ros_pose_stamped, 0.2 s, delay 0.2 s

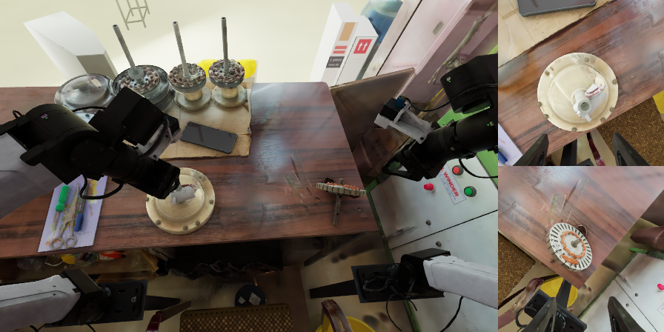R 215 -303 230, 25 21 -95, 63 -77 -1, 52. L 222 192 185, 27 -16 -95, -50 -87 1, 64. Camera -26 36 652, 50 -6 -86, -6 -100 4
right_pose: {position: {x: 0.2152, y: -0.3029, z: 0.2302}, orientation: {x: -0.929, y: -0.332, z: -0.154, w: 0.058}}
right_gripper: {position: 0.0518}
left_pose: {position: {x: 0.2218, y: 0.1918, z: 0.1853}, orientation: {x: 0.954, y: -0.253, z: 0.152, w: 0.043}}
left_gripper: {position: 0.0636}

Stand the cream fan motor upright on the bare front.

right_gripper: {position: 0.0519}
left_pose: {position: {x: 0.2158, y: 0.1990, z: 0.2080}, orientation: {x: 0.953, y: -0.253, z: 0.161, w: 0.041}}
left_gripper: {position: 0.0640}
